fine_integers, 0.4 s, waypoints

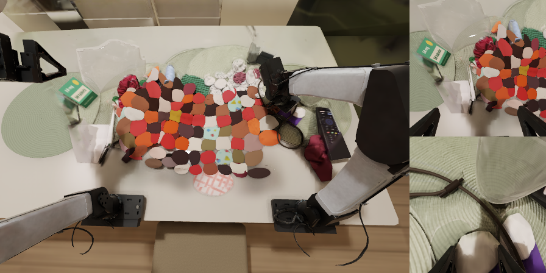R 407 -313 25, 33 -60 -73, -80 -59 12, 51. L 277 354 318, 50 0 -87, -2 -100 -1, 95. Camera 56 4 557, 34 2 -94, 3 -100 -1
40736,-31328,2505,23323,-11161,8235,5080,27700,35405,31787,-30285,342,-8024,9460

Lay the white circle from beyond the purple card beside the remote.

42386,-30778,5881,23055,-11659,9617,4598,27693,35402,31786,-30288,342,-8020,9460
